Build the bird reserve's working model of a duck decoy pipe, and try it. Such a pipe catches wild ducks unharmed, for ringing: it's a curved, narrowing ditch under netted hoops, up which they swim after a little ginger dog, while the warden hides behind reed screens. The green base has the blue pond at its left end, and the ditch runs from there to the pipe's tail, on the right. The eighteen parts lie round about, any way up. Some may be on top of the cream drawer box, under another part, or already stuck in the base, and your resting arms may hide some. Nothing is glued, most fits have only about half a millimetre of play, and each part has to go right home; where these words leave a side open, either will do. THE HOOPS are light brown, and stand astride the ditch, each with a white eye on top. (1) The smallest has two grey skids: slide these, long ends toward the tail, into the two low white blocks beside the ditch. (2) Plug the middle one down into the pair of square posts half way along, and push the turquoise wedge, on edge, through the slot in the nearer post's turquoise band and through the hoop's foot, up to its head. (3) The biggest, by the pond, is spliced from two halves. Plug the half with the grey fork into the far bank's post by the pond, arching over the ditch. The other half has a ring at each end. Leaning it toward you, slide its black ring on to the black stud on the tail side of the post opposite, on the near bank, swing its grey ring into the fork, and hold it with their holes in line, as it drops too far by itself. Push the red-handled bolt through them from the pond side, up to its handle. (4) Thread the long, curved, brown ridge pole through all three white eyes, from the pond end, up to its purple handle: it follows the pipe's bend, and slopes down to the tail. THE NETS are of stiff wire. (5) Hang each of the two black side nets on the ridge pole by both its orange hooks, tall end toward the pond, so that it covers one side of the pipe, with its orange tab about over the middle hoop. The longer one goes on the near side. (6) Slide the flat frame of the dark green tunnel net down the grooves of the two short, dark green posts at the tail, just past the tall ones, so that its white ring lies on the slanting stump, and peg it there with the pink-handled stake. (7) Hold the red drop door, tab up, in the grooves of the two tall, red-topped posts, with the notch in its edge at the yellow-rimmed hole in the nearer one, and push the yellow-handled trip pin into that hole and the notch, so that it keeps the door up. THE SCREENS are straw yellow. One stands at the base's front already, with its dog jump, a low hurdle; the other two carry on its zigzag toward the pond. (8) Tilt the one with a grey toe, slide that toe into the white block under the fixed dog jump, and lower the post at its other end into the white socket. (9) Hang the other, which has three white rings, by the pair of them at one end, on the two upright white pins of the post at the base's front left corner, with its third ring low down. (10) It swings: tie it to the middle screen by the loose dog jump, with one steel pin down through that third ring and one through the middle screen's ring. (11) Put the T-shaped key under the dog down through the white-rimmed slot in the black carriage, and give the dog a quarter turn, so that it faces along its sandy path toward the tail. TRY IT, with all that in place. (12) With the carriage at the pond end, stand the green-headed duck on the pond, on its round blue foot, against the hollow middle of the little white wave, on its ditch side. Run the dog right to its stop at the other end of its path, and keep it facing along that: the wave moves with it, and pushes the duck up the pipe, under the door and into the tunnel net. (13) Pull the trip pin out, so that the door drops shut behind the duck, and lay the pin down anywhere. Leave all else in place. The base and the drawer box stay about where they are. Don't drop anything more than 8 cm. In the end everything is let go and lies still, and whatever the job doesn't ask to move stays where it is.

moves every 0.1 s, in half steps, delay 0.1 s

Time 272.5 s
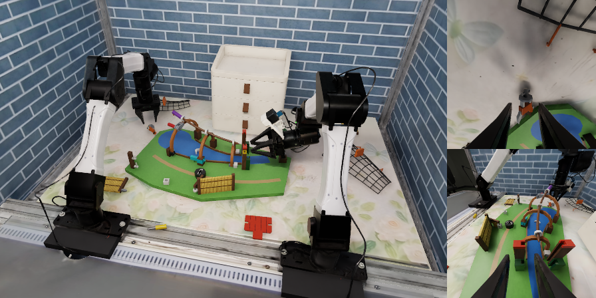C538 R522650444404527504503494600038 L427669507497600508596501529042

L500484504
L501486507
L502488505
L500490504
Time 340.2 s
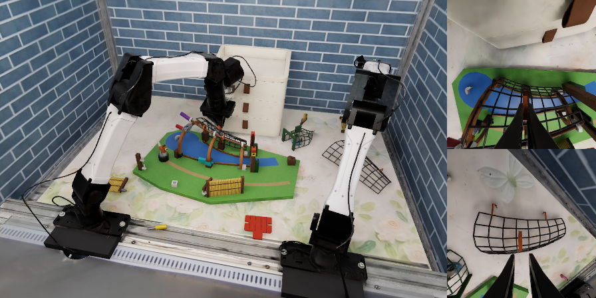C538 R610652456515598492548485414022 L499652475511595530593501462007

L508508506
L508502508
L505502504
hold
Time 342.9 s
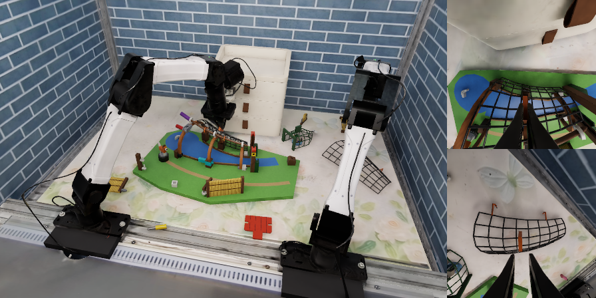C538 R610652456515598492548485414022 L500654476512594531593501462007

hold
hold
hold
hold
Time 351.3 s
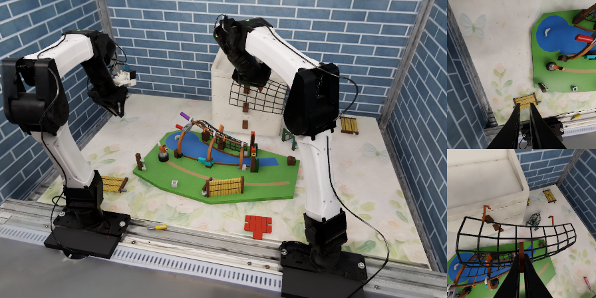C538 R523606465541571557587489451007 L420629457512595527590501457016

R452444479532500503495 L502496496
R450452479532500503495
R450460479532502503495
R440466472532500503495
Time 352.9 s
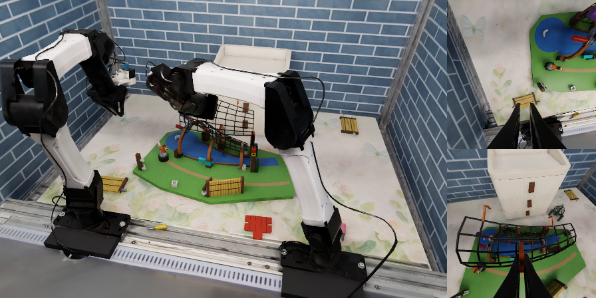C538 R485619447532559574593494465007 L420629456513595528590500457016

R476542490517502505495
R479546493518504508495
R491546496518504508495
R493542501518506510495
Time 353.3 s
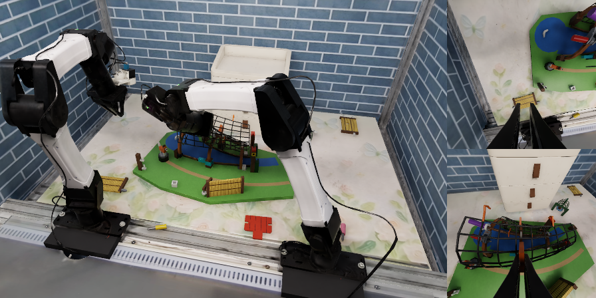C538 R483632444532559574594492466007 L420629456513595528590500457016

R496516505518504510495
R495510507518504510495
R496508505518504510495
R498502504517504507495
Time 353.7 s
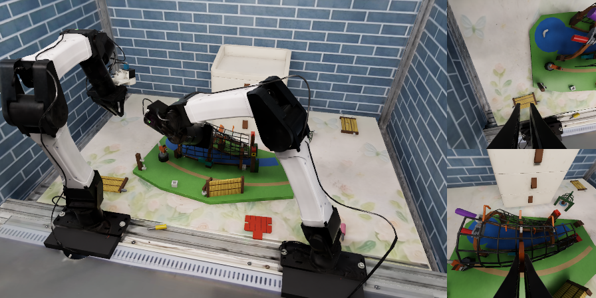C538 R483639443532558575594493466007 L420629456513595528590500457016

R498502504517504507495
R498500506517504507495
R498502504515504506495
R498496506515504506495
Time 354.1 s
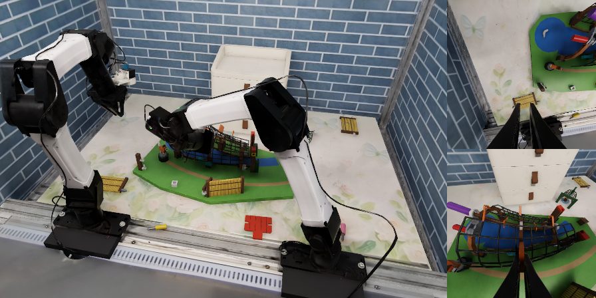C538 R483644443531558575594493466007 L420629456513595528590500457016

R498492504515504505495
R501492503514504504495
R504494502514504504495
R504496500513504501495
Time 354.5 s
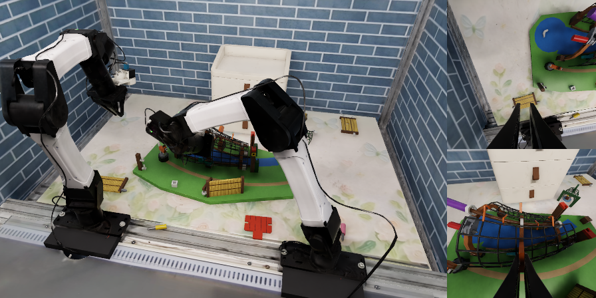C538 R483646443531558575594493466007 L420629456513595528590500457016

R504494502513504501495
R501488503514504504495
R501482503514504504495
R501478503514504504495
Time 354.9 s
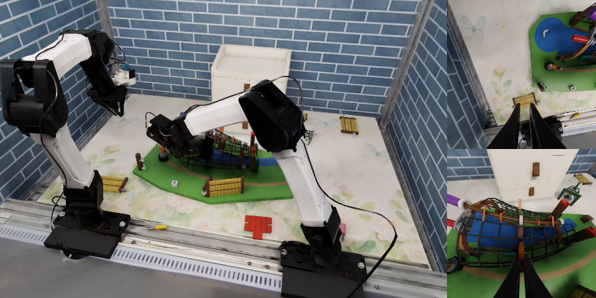C538 R483648443532558575594492466007 L420629456513595528590500457016

R501476503514504504495
R501476503514504504495
R501476503514504504495
R502478501511504505495
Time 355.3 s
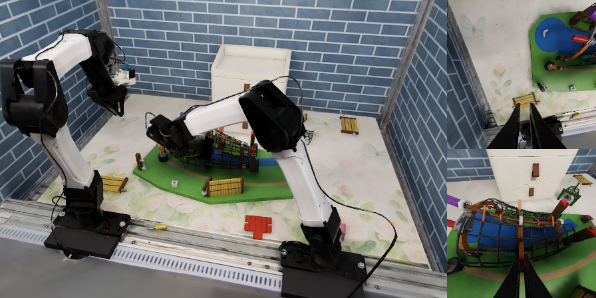C538 R483648443532557576594493465007 L420629456513595528590500457016

R502482501509502504495
R502484501507502503495
R502486501
R500484500
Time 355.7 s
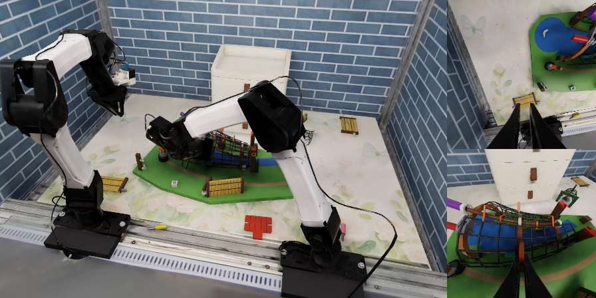C538 R483647444533554577593494464007 L420629456513595528590500457016

R500486500
R500488500
R500490500
hold
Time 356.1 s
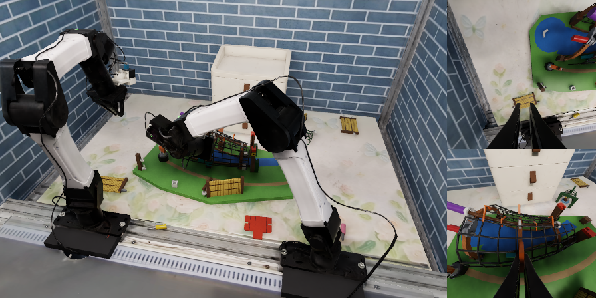C538 R483646444533554578593496464007 L420629456513595528590500457016

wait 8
R498508499
R498514499
R496520498
R496524498
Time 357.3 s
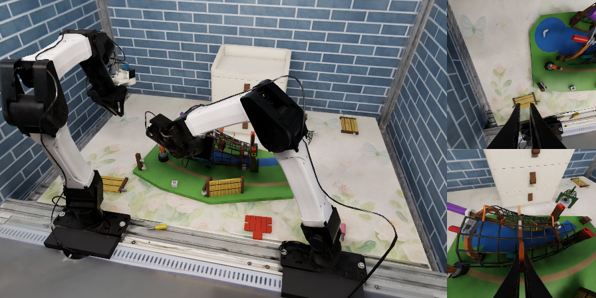C538 R483646444533554578593496464007 L420629456513595528590500457016

R496528498
R494530499
R494532498
R493534497
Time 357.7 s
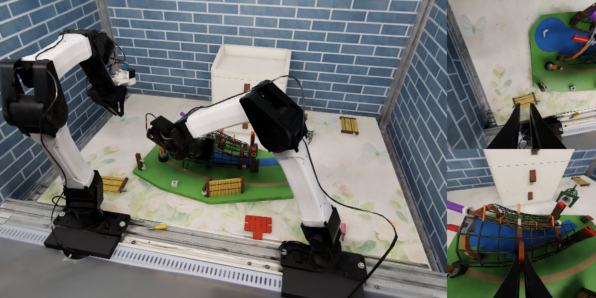C538 R483647443532553578593497464007 L420629456513595528590500457016

R495534496
R496530498
R496530498
R498528499
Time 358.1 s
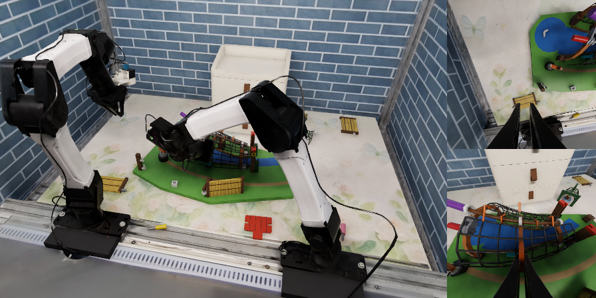C538 R483647443531553579593498464007 L420629456513595528590500457016

R498528499
R498528499
R498526499
R498518499
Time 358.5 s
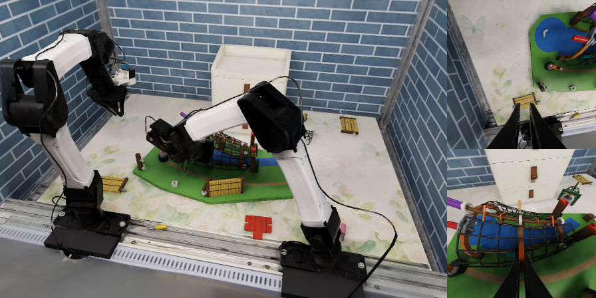C538 R483650443532554578593496464007 L420629456513595528590500457016

R498508499
hold
hold
hold
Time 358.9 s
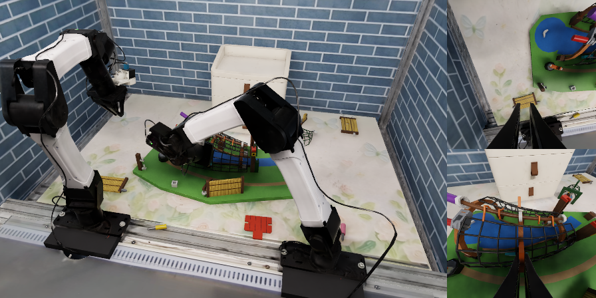C538 R483651443533554578593496464007 L420629456513595528590500457016

hold
R500498500500500500514
R500498500500500500509
R500498500500500500507
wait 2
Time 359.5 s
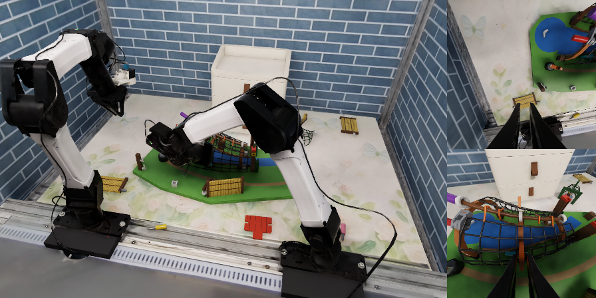C538 R483651443533554578593496464016 L420629456513595528590500457016

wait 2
R503494484498502499500
R505488469497504497500
R504470445492502492526
R502448431490500489526
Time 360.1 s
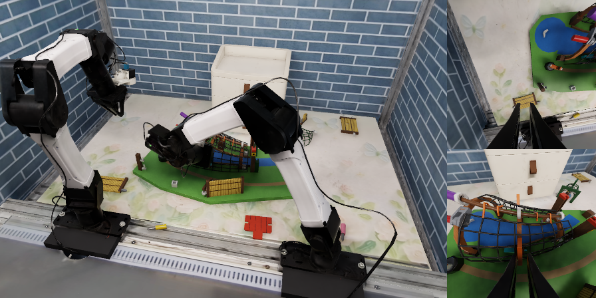C538 R482651439534555577593494464027 L420629456513595528590500457016

R525420443477498488515
R552400460464496487500
R593408492446494490500
R618420519431492492500
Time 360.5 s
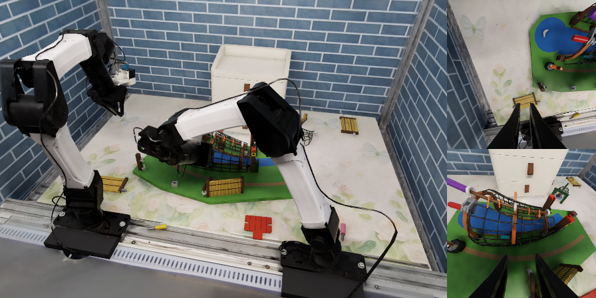C538 R485641432535561571593484467041 L420629456513595528590500457016

R633450536421482496500
R629478540415470500500
R617492537419454511500
R603490540427442523500
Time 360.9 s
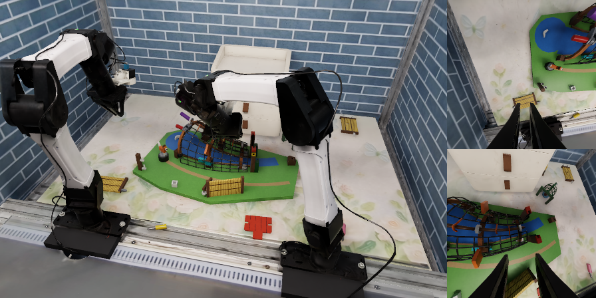C538 R510635443536582544593472475041 L420629456513595528590500457016

R596480546444432533500
R591468552460424542500
R588460558482420542500
R587452566500418546500
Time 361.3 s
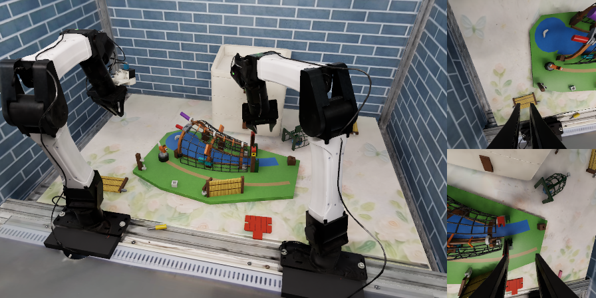C538 R533635451517596523598483502041 L420629456513595528590500457016

R588446569517418540500
R588440573532418536500
R594442580545424528500
R598448586554430521500
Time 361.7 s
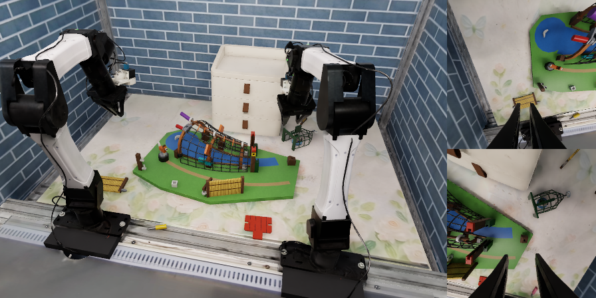C538 R555633459494596528596498527041 L420629456513595528590500457016

R585486596551446513500
R570526605546460509500
R525568598531470509500
R487590586520474509500
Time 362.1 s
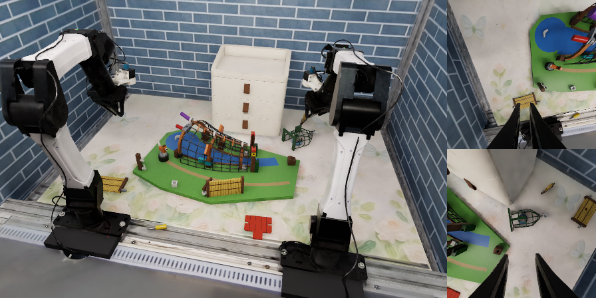C538 R572638471486590542592495540041 L420629456513595528590500457016

R466578559513480510500
R462556542511482509500
R468520530511486509500
R476496525513488510500
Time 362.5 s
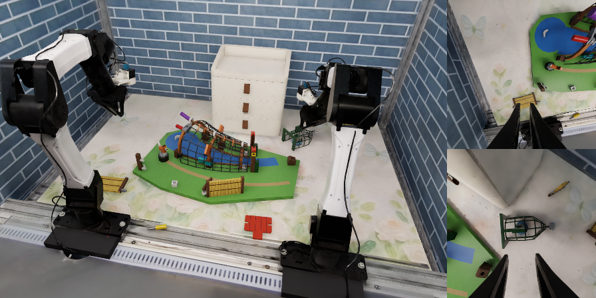C538 R570651476484590540590496544041 L420629456513595528590500457016

R483490519511490509500
R483492514509490508500
R484492513509490508500
R484492511509490510500
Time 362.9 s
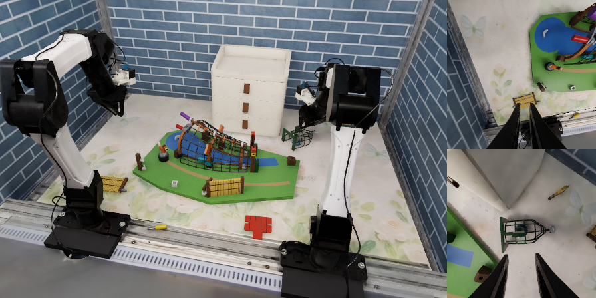C538 R569650477483589542589496545041 L420629456513595528590500457016

R485494509507492509500
R489496504504494506500
R495500502
hold
